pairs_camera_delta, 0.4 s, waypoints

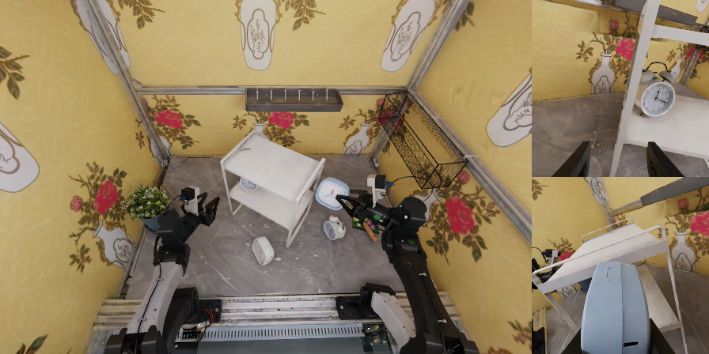R 244 59 702, -82 -44 35, 53 -38 76, 39. L -196 74 781, 43 -64 63, 90 24 -37, 50. Camera 894, 1 -64 -77

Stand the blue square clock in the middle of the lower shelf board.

R: position x=+5 y=+19 z=+42 rotation rx=+3.7 ry=-0.6 rz=-4.2 grip=-39 | L: position x=+0 y=+0 z=+0 rotation rx=-0.1 ry=+0.0 rz=+0.0
